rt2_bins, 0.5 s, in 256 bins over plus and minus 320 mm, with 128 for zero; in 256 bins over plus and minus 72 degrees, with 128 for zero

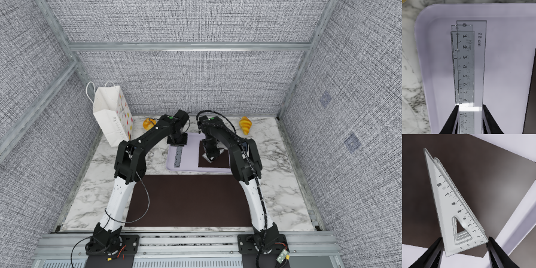R 411 -107 42, -2 -2 -100, -97 -25 2, 54. L 471 62 57, 23 -6 -97, -9 -100 4, 27. Camera -126 -52 876, 64 0 -77, -1 -100 0

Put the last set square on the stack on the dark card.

0 128 128 125 128 128 128 139 128 128 126 128 128 128 212
